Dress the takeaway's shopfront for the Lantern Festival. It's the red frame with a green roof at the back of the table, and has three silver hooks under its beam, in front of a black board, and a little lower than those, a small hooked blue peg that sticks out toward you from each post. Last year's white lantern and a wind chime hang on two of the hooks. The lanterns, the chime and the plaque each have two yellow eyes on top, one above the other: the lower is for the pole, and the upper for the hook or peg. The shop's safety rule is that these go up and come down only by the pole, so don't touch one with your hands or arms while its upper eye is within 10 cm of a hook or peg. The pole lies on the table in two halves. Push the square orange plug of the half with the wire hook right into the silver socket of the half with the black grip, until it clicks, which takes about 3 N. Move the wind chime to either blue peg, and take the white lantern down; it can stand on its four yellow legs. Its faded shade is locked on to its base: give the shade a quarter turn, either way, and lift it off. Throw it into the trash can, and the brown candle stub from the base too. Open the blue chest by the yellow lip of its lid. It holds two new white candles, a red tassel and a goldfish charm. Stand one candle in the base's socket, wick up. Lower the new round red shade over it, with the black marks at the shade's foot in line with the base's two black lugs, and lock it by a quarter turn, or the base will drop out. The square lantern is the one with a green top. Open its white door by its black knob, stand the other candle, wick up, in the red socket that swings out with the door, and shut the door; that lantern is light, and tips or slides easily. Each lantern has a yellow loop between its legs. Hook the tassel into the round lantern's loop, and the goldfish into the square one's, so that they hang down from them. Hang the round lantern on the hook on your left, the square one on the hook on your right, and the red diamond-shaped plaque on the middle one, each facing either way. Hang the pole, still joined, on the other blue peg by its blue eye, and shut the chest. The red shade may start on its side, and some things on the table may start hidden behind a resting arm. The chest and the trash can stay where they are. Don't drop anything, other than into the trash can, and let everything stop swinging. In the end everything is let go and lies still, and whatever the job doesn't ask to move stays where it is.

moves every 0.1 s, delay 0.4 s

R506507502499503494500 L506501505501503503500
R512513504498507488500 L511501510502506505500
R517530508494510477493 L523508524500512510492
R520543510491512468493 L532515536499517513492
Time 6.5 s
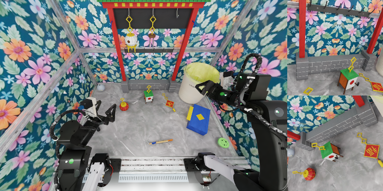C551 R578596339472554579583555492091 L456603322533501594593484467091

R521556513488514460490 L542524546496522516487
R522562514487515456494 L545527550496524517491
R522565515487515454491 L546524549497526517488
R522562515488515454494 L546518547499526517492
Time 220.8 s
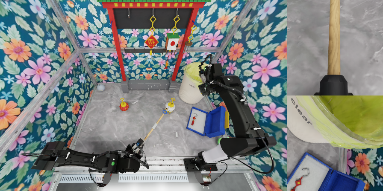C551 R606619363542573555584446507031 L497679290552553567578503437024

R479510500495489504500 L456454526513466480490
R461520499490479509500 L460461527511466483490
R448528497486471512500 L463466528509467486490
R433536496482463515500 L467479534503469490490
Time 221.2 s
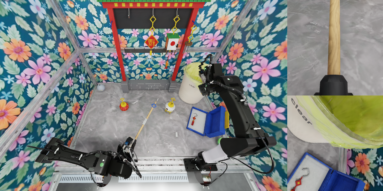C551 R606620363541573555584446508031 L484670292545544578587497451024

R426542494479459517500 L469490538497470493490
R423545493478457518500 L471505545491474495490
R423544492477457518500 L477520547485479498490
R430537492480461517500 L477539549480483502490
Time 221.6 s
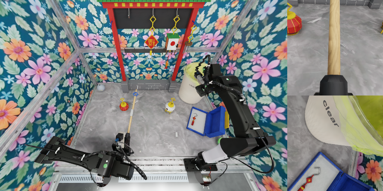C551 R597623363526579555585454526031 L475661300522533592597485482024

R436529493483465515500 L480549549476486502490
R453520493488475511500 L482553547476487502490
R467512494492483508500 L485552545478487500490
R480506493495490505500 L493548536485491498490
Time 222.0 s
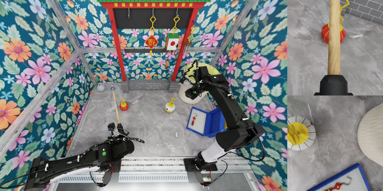C551 R577637363494592540573477564031 L460661315487539591595477523024

R487501494497494504500 L500541530493494495490
R490500494498496503500 L505530521500498494490
R490501494498496503500 L505527513502499495490
R491501494498497502500 L502525503499500497490
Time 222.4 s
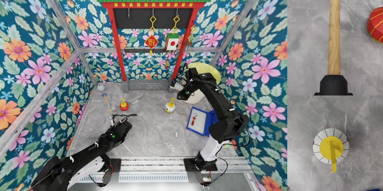C551 R565644364479594526558491581031 L448681328462559571587497549024

R491501494498497502500 L499523498497500499490
R493501494498497502500 L499514499
R496501496 L499509499
R499501497 L500505500
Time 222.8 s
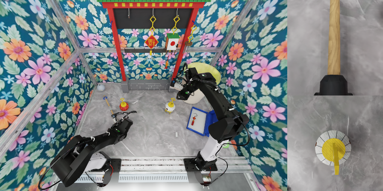C551 R564644364477594525557492582031 L448692332459563566585500553024

R500501499 L499505499
L499506498
L499506498
L499505498
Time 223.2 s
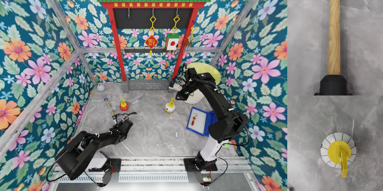C551 R562644362474594523555494583031 L448695332459563566585500552024

L499504498
L499502499
L499502499
L499502499
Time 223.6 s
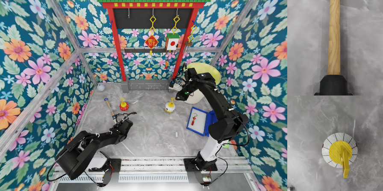C551 R562644362474594523554495584031 L448696332460564566585500552024

L499501499
L499501499
L499501499
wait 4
L499501499499500500514
hold
hold
L502501499500501500487
L502500499500501500487
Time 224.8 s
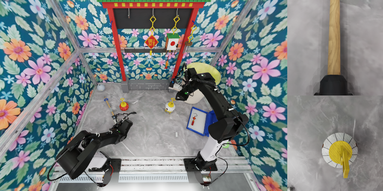C551 R562644362474594523554495584031 L448696332460565565585500552024

L502500499500501500492
hold
hold
hold
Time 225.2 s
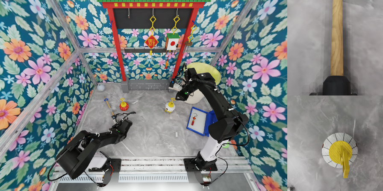C551 R562644362474594523554495584031 L447697332460565564585500553028

L501500500500500500520
L501500500500500500520
L501500500500500500512
hold
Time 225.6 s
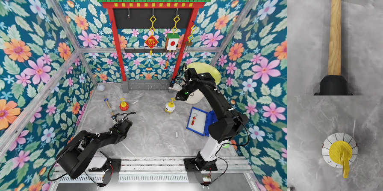C551 R562644362474594523554495584031 L447697332460565564585500553025

hold
hold
hold
hold
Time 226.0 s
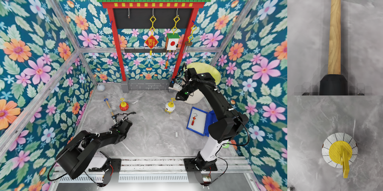C551 R562644362474594523554495584031 L447697332460565564585500553044

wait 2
R498506503 L498494492498499502500
R496512507 L495490483494498504500
R493525510499499498500 L501470482497499503500
R490536513498499498500 L507453485501499502500
R489537512497498498500 L529452500508505499500
R490532511 L544461510512510498500
R493522510 L558481515512517499508
R493517508502500500500 L569489519513520499507
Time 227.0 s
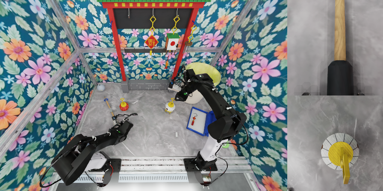C551 R561649363475595520554496584031 L448693328460567562586503552044

R494513507 L577490524515523498508
R494514505501501500500 L583486527517525497505
R496511503 L585483527518525496507
R497506503 L586482526518526496505
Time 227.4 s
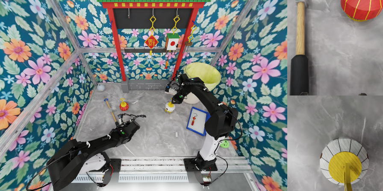C551 R559660364476596515552500585031 L464685329473563572593497538049

R498502503 L587482525517526496507
R498501502 L587483523516527495505
R498501501 L589485520515529495507
L590486518515530495505
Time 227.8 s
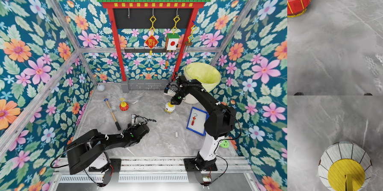C551 R558664365476596515552500585031 L487687333493557582599496511058

L589487517514530496507
L588487516514529496500
L578487516512526496507
L568488516511523496505
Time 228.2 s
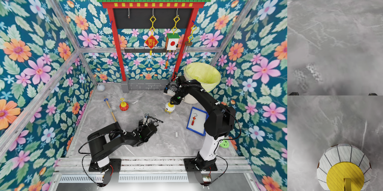C551 R558664366476596516553499585031 L511689339515548587599497485067

L555492516509518496500
L546495517508514496500
L533500517506509496500
L522502519504504496500
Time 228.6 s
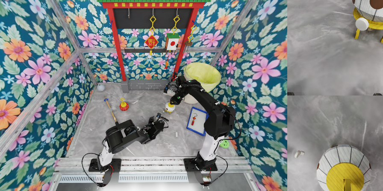C551 R557664366476596516553499585031 L534692344537541584592500460075

L512498516504502496500
L507493513504501496500
L505489508504502496500
L505489507503502496500
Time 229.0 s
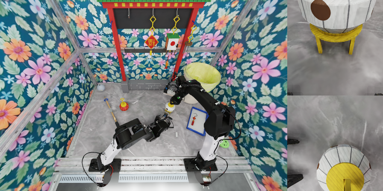C551 R557664366476596516553499585031 L547695347547538580586501449076

L505490507503502496500
L505490507503501496500
L504491506503501496500
L504493504502501497500
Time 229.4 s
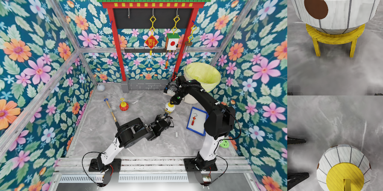C551 R557664366476596516553499585031 L548696349547537580586501449076

L502497502
L501499501
hold
hold
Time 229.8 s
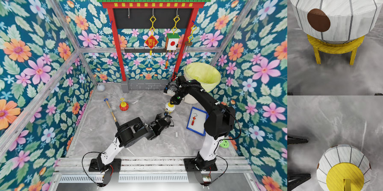C551 R557664366476596516553499585031 L549694350549534580586500448076

R500499500500499500469
R500499500500499500469
R500499500500500500487
R500499499499500500496
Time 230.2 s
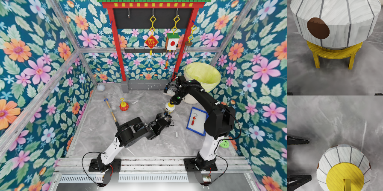C551 R557664366476596516553499585031 L549693351550533580585499448076

R500499500499500500495
R500499500500500500495
hold
hold
